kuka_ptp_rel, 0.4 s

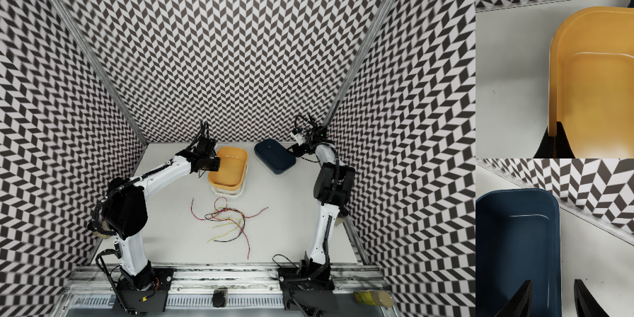R joints -15 139 120 -35 -37 -36, 597 -356 103, 59 46 -66, 57 -82 -6, 41. L joints -28 114 92 -33 -6 -15, 459 68 140, 54 -19 -82, -23 -97 7, 2. Camera -41 -55 796, 63 1 -77, 0 -100 -1

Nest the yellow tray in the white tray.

R: PTP_REL {A1 0.21, A2 2.15, A3 -2.13, A4 4.22, A5 0.67, A6 0.45}
R: GRIP(39.9)
L: PTP_REL {A1 -0.44, A2 1.85, A3 -4.60, A4 6.24, A5 -0.42, A6 -1.11}
L: GRIP(0.0)
